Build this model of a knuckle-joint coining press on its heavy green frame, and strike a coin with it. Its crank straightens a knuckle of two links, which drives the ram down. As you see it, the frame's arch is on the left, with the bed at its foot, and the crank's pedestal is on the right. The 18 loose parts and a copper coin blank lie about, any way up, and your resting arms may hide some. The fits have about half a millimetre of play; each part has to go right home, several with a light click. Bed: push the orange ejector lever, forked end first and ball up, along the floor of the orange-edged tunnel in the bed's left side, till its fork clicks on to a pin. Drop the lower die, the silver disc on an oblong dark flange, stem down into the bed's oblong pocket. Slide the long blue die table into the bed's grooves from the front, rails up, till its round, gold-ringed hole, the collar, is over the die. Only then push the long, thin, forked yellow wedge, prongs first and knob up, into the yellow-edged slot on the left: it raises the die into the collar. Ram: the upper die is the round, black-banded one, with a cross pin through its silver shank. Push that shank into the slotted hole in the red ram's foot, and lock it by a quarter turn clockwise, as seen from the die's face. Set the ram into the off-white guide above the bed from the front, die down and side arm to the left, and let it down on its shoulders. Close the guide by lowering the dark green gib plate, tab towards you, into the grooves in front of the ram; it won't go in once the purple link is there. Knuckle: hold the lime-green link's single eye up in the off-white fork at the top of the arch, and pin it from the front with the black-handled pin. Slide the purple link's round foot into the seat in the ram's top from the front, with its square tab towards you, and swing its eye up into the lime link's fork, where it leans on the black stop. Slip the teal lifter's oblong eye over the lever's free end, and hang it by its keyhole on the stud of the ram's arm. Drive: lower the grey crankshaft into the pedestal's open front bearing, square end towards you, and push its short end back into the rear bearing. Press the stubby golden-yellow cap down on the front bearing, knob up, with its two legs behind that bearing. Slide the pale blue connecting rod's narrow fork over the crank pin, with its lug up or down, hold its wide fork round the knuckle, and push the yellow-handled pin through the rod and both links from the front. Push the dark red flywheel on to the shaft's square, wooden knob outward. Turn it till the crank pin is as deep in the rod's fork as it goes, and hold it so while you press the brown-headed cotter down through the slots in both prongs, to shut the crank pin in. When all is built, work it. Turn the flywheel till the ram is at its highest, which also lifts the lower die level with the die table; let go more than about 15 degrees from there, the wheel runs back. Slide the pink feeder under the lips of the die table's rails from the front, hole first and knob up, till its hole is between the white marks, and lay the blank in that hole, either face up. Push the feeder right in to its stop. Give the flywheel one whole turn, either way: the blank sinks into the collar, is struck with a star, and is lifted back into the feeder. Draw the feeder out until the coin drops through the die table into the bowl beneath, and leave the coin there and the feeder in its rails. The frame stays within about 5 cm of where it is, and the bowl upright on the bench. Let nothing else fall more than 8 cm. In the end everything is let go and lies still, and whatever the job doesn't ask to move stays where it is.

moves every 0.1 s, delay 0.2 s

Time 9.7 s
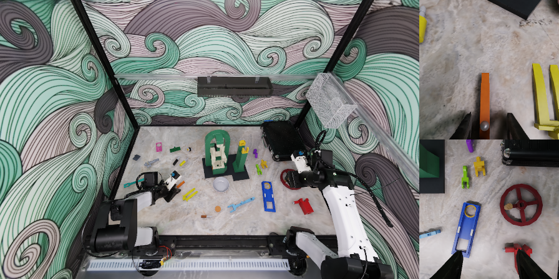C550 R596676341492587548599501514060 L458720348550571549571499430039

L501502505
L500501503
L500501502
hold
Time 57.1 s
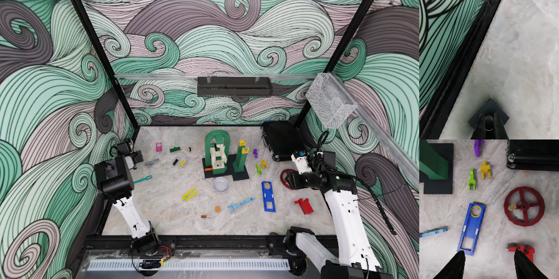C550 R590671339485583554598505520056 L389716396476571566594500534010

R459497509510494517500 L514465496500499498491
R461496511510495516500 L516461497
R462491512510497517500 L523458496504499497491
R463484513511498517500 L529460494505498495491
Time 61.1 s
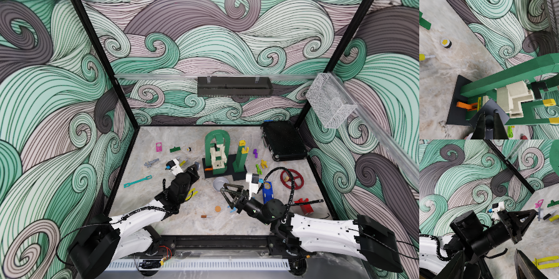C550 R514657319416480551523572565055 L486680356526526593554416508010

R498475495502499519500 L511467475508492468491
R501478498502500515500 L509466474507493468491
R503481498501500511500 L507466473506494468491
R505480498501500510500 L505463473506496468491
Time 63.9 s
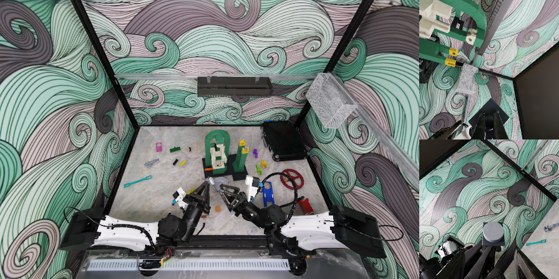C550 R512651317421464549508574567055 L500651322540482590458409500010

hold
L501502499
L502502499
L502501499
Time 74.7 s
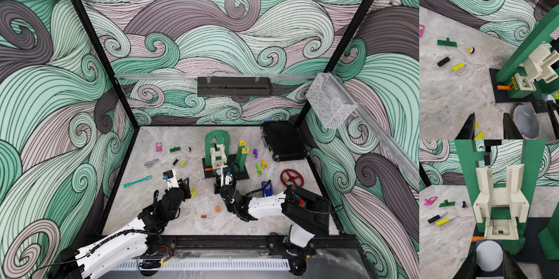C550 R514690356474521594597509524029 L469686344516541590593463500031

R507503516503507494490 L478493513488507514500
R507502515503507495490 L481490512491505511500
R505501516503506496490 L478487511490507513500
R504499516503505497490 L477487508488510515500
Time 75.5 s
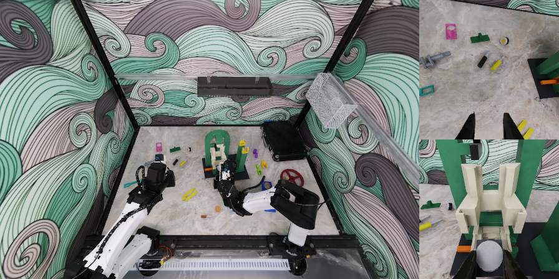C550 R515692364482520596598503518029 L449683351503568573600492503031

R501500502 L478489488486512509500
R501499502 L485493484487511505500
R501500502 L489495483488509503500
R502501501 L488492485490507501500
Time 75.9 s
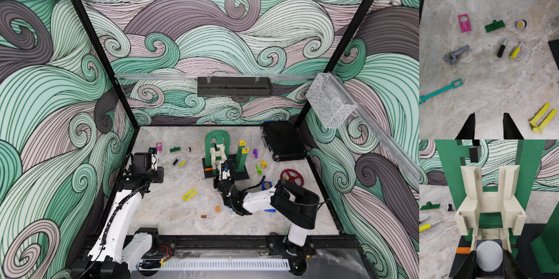C550 R515692364481519596598503518029 L439680348501580560600503494031

R503502501 L489490489493505501500
R503502501 L492491490495504499500
R503502500 L495492492497503499500
R502502500 L496492494498502498500
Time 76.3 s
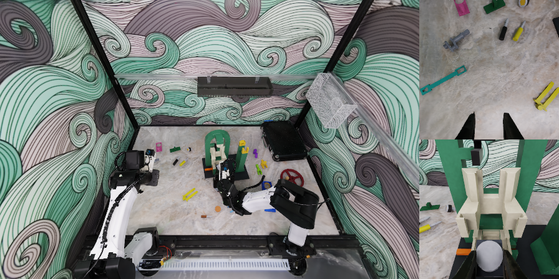C550 R515692364482519597598502518029 L436679343503586551599503489031

L497491495499501498500
L496490496499501498500
L495489497500500498500
L496490500
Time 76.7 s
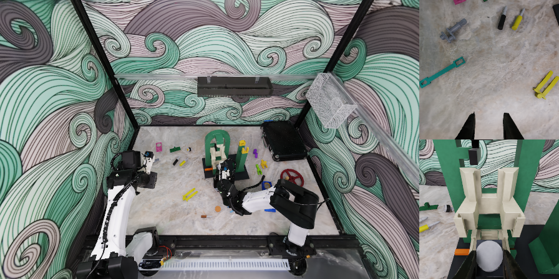C550 R515692364483519597599501517029 L435680339505589546599501487031

L498491503
L499491505
L498490506503500499500
L498490507503499499500
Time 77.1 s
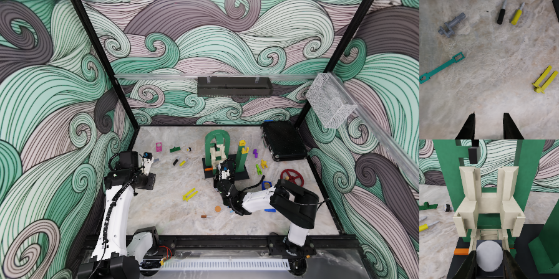C550 R515692364483519597599501517029 L434679338506590544599500486031

L498490507504499499500
L498492506503499500500
L499495504
L499496504
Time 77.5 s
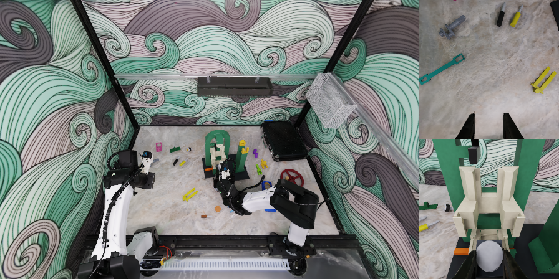C550 R515692364483519597599501517029 L434678338507589545599500486031

L499498503
L499500502
hold
hold
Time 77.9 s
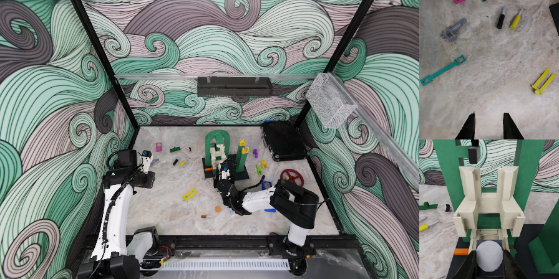C550 R515692364483519597599501517029 L434677339506589546599500486031

hold
hold
hold
hold
hold
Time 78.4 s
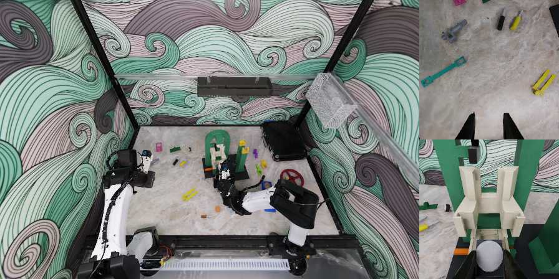C550 R515692364483520597599501517029 L434677339506588546599500486031

R499501502
R499501505
R499500507501500501490
R497498508
R494496509502499503490
R492493509502498503490
R491493509502498504490
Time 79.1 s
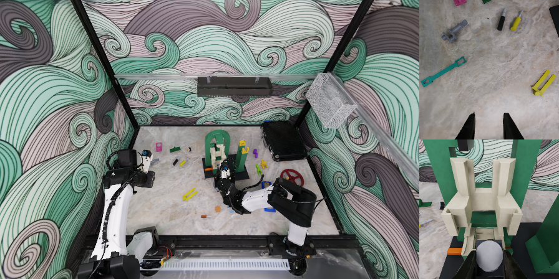C550 R517695366486521597599499515029 L434677339506588546599500486031

R492493508502498503490
R492495508502498503490
R492496508502497503490
R493497508502497502490
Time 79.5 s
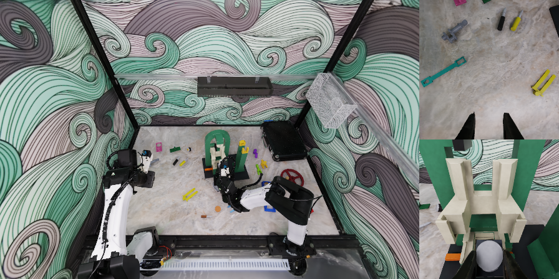C550 R516695369486520597599500514029 L434677339506588546599500486031

R493498508501497502490
R493501507501497501490
R492503507
R492503507501497501490
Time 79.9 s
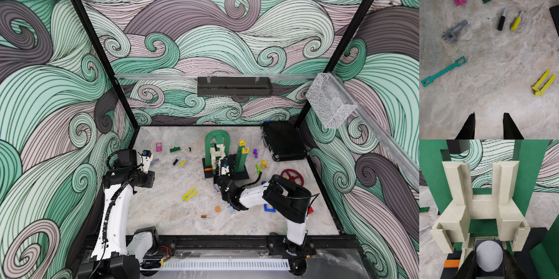C550 R516695371486519597599501514029 L434677339506588546599500487031

R492501507501497502490
R492497509501498503490
R492495510501498503490
R492495509501498503490
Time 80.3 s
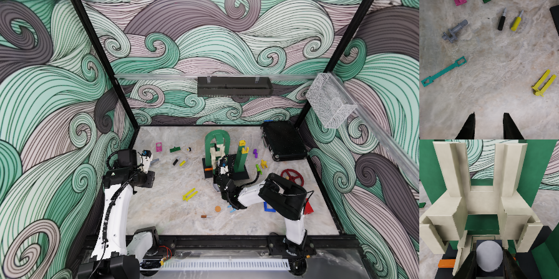C550 R515698373486521597599499514029 L434677339506588546599500487031

R492497510497498503490
R492499511493498502490
R492500510493497502490
R493500508494497503490
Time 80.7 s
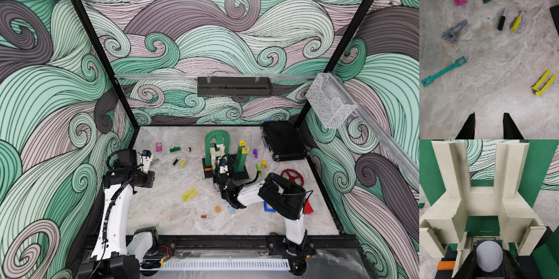C550 R515698374488522597599498513029 L434677339506588546599500487031

R494500507496496504490
R494500507496496504490
R494500507497496504490
R494500506497496504490
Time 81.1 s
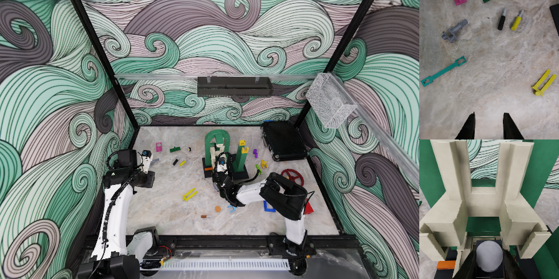C550 R515698374489525596599497512029 L434677339506588546599500487031

R494500507497496505490
R494500507497496505490
R494500506497496505490
R494500506497496504490
R494500507497496504490
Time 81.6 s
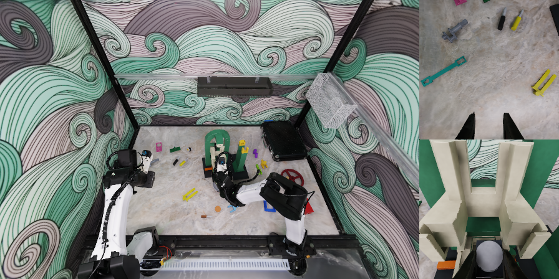C550 R515698374489525596599498512029 L434677339506589546599500487031

R494500507497496504490
R494500507497496504490
R494500504499497502490
R494500502500499501490
R494498500
R494496497501498502490
R494495494501497502490
R494493491501497502490
R496492490502497503490
R497490488502497503490
R497487486503497503490
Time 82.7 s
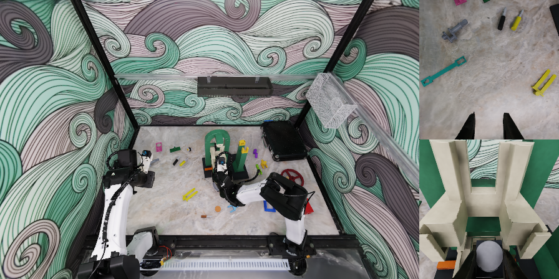C550 R515698374489525596599497512029 L434677339506589546599500487031

R497484485503497504490
R497483483503496504490
R497483480503496503490
R496485479503496502490
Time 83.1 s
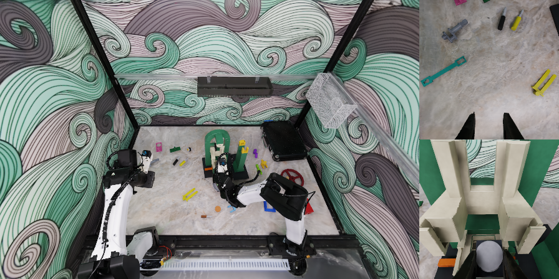C550 R516697373488523596599499513029 L434677339506589546599500487031

R494487478502496502490
R494488478502496501490
R495490479501496501490
R500490488
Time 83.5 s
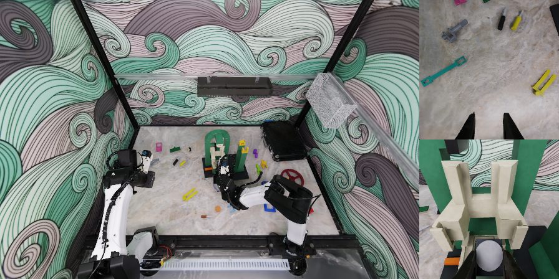C550 R515695368484521596599501516029 L434677339506589546599500487031

R501489492
R500490494
R500491494
R500491494
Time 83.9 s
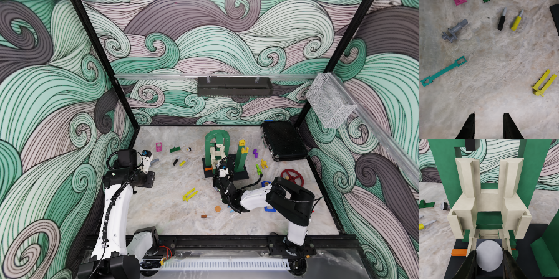C550 R515694367484521596599501517029 L434677339506589546599500487031

R500491494
R500491495
R500494497
R500498499
hold
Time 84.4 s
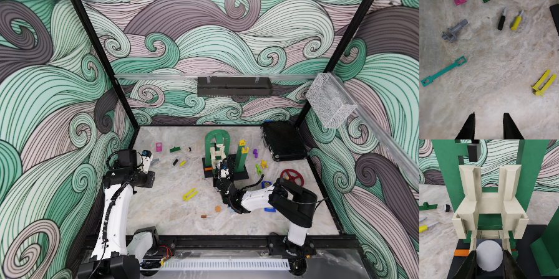C550 R514692366483520597599502517029 L434677339506589546599500487031

R500502499
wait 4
R500501503
R501501505
R501501507499501500490
R500501508498501500490
R498501508
R497500510497500501490
R496498511
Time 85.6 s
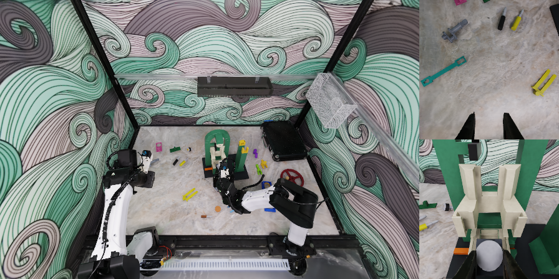C550 R515693365483522596599500517029 L434677339506589546599500487031

R496498512497500502490
R495499511
R495500511
R495500511
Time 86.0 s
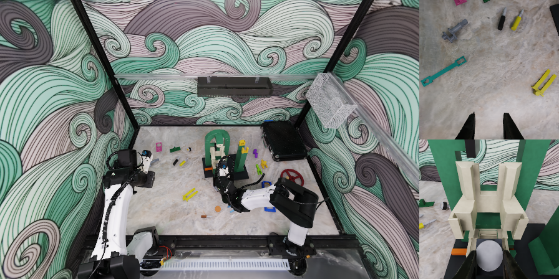C550 R515693367485524596599499516029 L434677339506589546599500487031

R496501511
R495502511
R495504511
R494505511
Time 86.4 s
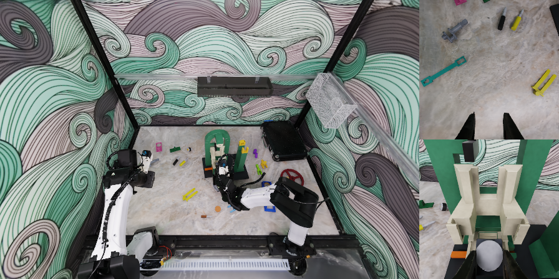C550 R515693368484524596599500516029 L434677339506589546599500487031

R494506512
R494504512
R494503512
R494503512
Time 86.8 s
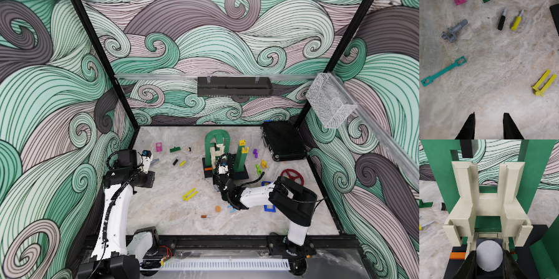C550 R515694369485525596599500516029 L434677339506589546599500487031

R494503512
R494504511
R494503511501499503490
R494504511
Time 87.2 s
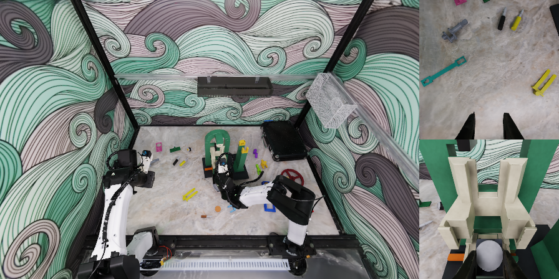C550 R514695370485525596599500516029 L434677339506589546599500487031

R494504512
R495505512
R495506512
R495504511
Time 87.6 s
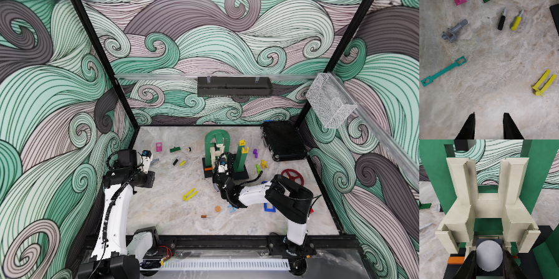C550 R514695372485524596599501515029 L434677339506589546599500487031

R494502511
R494500511
R493500512500499502490
R494501512
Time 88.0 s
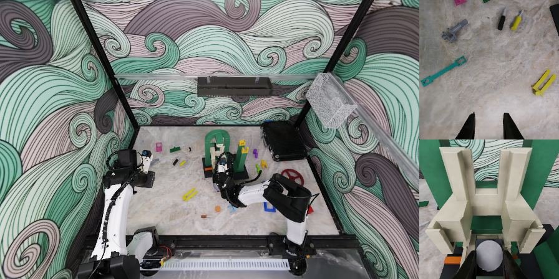C550 R514697372485525596599500515029 L434677339506589546599500487031

R494502512
R495505511497499500490
R496507510495498500490
R496507510493498500490
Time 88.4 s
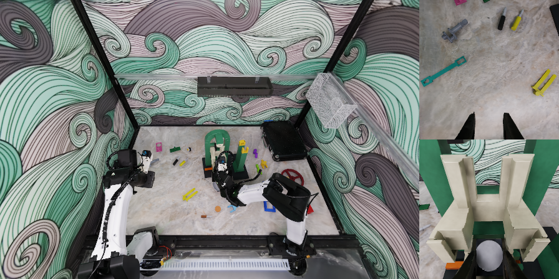C550 R514696374485525596599501515029 L434677339506589546599500487031

R496508509492499500490
R496505507494499501490
R496502506496499502490
R497501506
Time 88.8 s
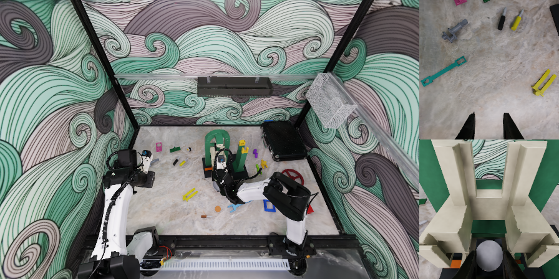C550 R513698375485531594599500516029 L434677339506589546599500487031

R497499506
R497498506
R497498505
R498499504
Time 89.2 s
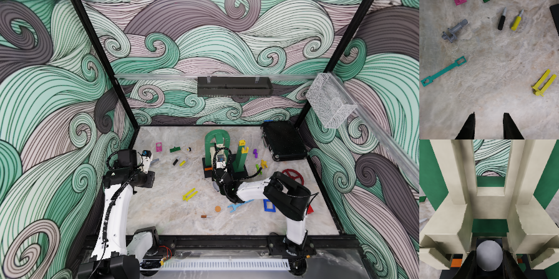C550 R513699375485533593599500516029 L434677339506589546599500487031

R498499502
hold
hold
hold
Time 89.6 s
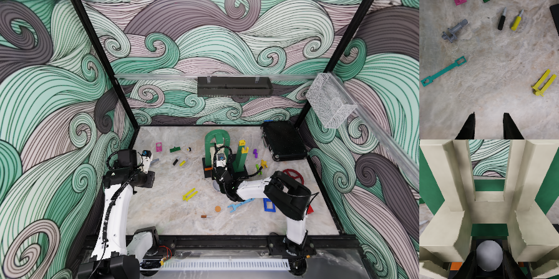C550 R513698376484533593599502516029 L434677339506589546599500487031

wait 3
R499501500
R499502500
R499502501
R499503501500500499490
R499504501
R499504500499500499490
R499505500
R499505500498499499490
R498506498
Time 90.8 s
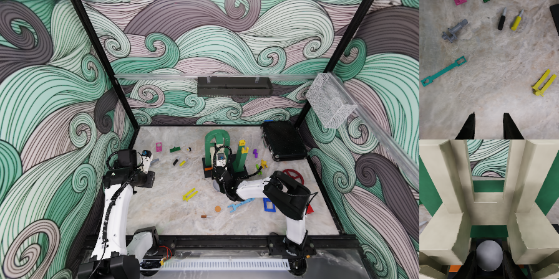C550 R513699377485533593599502516029 L434677339506589546599500487031

R497506496499498500490
R497506496
R499507497501499500490
R500507498
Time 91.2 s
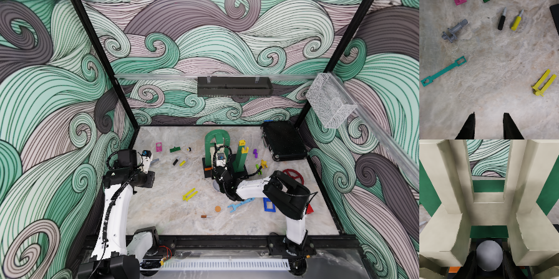C550 R513699377485533593599502515029 L434677339506589546599500487031

R500506498
R500507497
R500507497
R500507497
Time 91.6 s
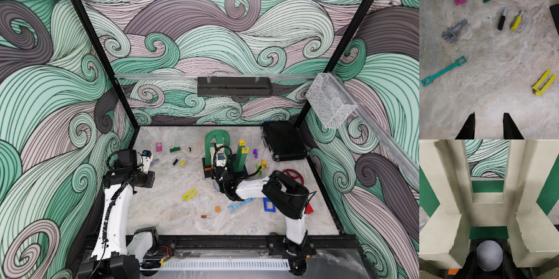C550 R513699377485532594599502515029 L434677339506589546599500487031

R500506497
R500506497
R500506497
R500506497
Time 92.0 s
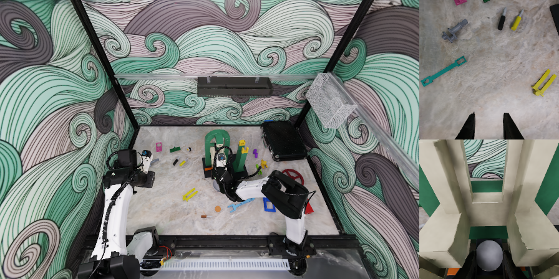C550 R513699377485531594599503515029 L434677339506589546599500487031

R500506497498499498490
R500506497498499498490
R500506497498499498490
R500506497498499498490
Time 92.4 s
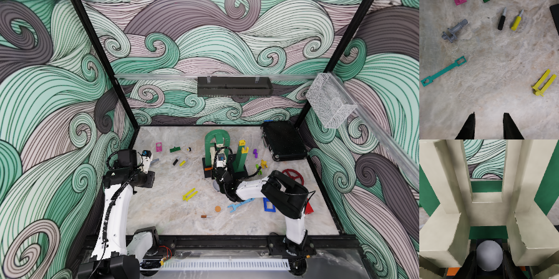C550 R513699377485530594599503515029 L434677339506589546599500487031

R500506497498499498490
R500506497498499498490
R501506498498499498490
R500506498
R500505498
R500505497498499498490
R500503497498499498490
R500503497498499498490
R500502497498499498490
R500501497498499498490
R500500497497499498490
R500499496497499498490
R499499496497499497490
R499499497497499498490
R499498497498499498490
R500499498497500498490
R502500499497500498490
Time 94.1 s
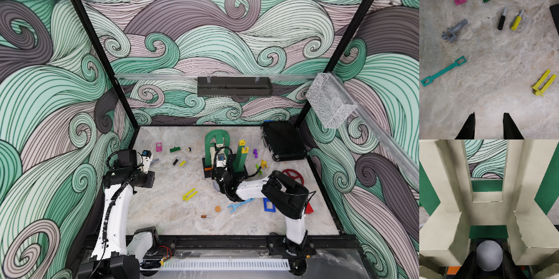C550 R513699377485531594599503515029 L434677339506589546599500487031

R501501500496500498490
R501502500497500499490
R501502500497500499490
R502503500496500500490
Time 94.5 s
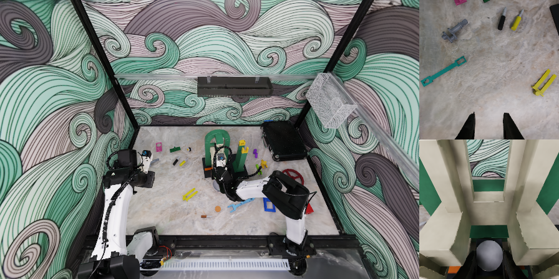C550 R513699377485532593599501516029 L434677339506589546599500487031

R501504500496500500490
R501504500496500500490
R500505499497500499490
R499506498497499500490
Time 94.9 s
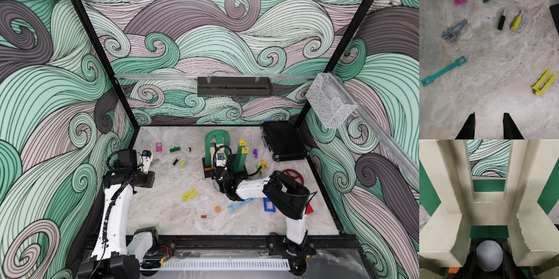C550 R513699377485533593599501515029 L434677339506589546599500487031

R499506498
R499507498
R499507498
R499507498
R499507498
R499507498
R499507498
R499507498
R499507498
R499507498
R499507498
